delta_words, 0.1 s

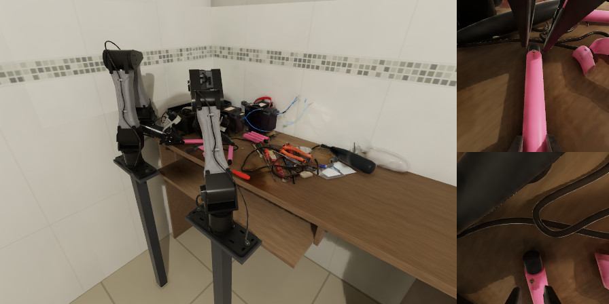R -111 448 958, 2 98 19, -14 19 -97, 20. L -213 476 958, 91 42 3, 3 0 -100, 19. Camera 490, 0 49 87, 100 0 0

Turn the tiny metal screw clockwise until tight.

R left 8 up 50 near 8 tipaway 1 ccw 1 tipright 1 close 1 L right 0 tipaway 0 close 19
